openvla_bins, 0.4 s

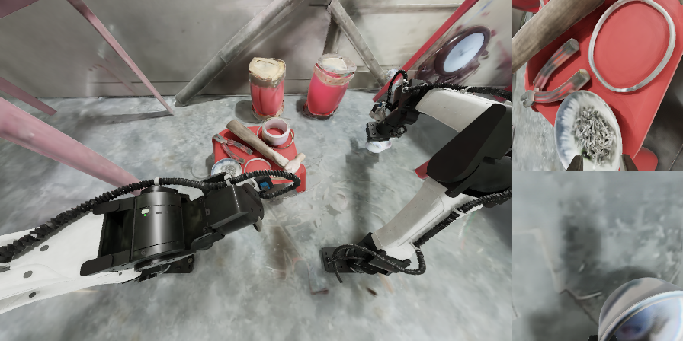R 485 -130 609, 15 26 95, 99 2 -16, 6. L -63 31 388, 13 -34 93, 39 88 27, 23. Camera 564, -1 -47 -88

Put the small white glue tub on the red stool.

87 125 72 132 114 97 0 80 91 133 86 136 71 63
